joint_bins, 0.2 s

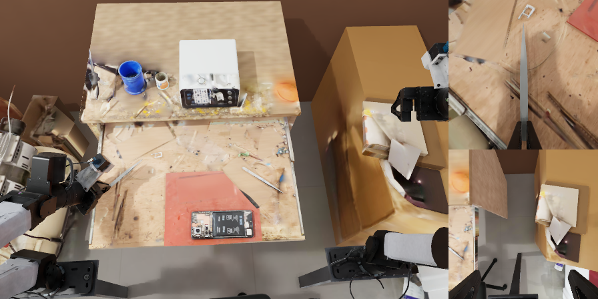R joints -13 78 98 -84 -5 -11, 277 -448 298, 44 -1 -90, -2 -100 0, 95. L joints -12 64 20 -14 22 31, 226 287 31, 40 -46 -79, -76 -65 0, 7. Camera -88 9 885, 44 -5 -90, -6 -100 3

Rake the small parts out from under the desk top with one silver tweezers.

128 128 128 128 128 128 255 129 128 126 130 128 129 0
